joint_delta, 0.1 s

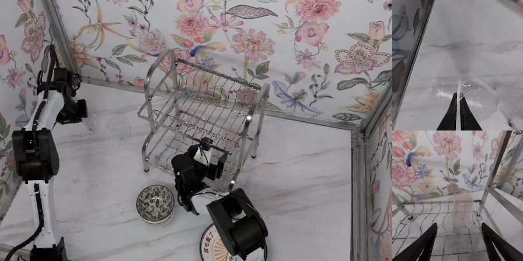R joints 44 120 67 35 61 17, 456 -64 132, 94 -30 -17, -30 -95 1, 77. L joints 15 130 117 -59 3 -9, 497 436 94, 30 3 -95, 39 -92 9, 6. Camera -251 -175 1204, 58 14 -80, 24 -97 0

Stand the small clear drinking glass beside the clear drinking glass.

R500500496500498500501 L497512489479494504496
